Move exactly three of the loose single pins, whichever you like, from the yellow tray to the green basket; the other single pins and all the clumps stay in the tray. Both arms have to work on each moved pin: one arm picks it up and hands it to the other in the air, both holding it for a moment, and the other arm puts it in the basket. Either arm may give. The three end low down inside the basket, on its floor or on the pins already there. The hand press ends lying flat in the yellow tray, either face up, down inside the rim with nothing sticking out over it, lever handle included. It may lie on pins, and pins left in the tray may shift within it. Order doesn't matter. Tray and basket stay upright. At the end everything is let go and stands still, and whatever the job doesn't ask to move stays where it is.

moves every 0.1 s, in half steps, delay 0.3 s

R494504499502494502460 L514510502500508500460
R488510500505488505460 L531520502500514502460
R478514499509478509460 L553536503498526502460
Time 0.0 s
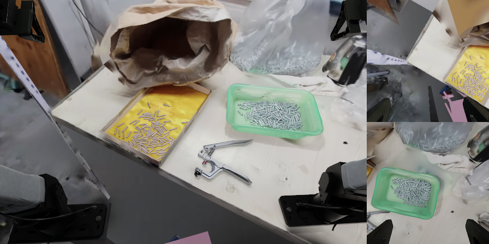C552 R593564361498589545600500504093 L416563353499588547600499504093

R469510498514470512471 L571538500501534504460
R471504496514472512483 L558528498503530504469
R467504496516470514500 L558528498503532506488
R465508497516468516500 L564532499503536506500
R463508497516466516500 L566534499503536506500
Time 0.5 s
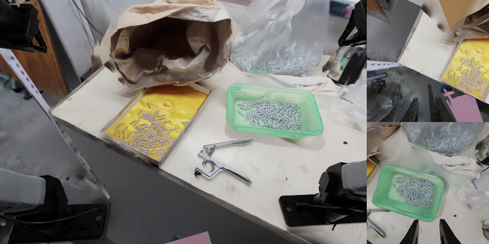C552 R591568361491588546599503513026 L423570354504589545600499492018

R461508497516464516500 L566538499503536506500
R459508498518462516500 L570538498503538506500
R461506497518464516500 L566536497503536504500
R461506497518464516500 L566536497503538504500
R459504498521462517500 L570540498503540504500
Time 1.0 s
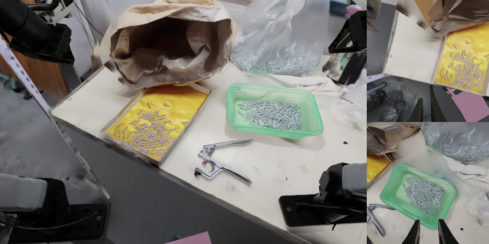C552 R586572360476584549595510530025 L436578356512590543596501471012

R461504497521464517500 L568538499501538504500
R459504498521464517500 L570542498499538504500
R459504498521462517500 L575548502499540504500
R461502497521464517500 L571548500497538505500
R461502497523464517500 L570550498496540503500
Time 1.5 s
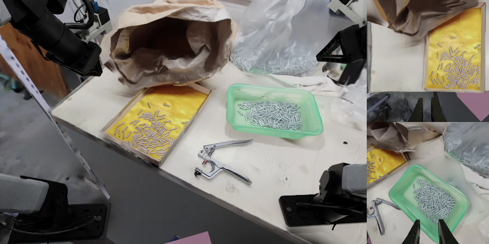C552 R580576360459577548586514549025 L450586356520590540587503450012

R461504497521464517500 L574550498498542502500
R463504497519466518500 L572548496498540502500
R466506501521466517500 L576550494496542503500
R464510501521464519500 L578550495496542503500
R466508501519466520500 L574548494496540501500
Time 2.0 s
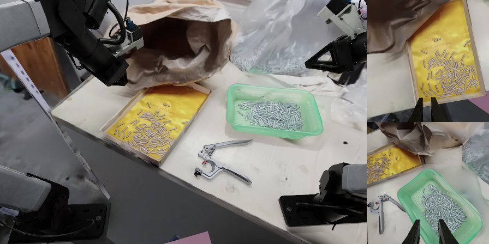C552 R574579358443569545572516567025 L463596358525591534573505432012

R466508501519466520500 L574550492496542501500
R464506499521464519500 L576550494496544501500
R465506499521466519500 L574548492496542501500
R463506497521466519500 L574548494498542500500
R461506495519464520500 L577544500500542498500
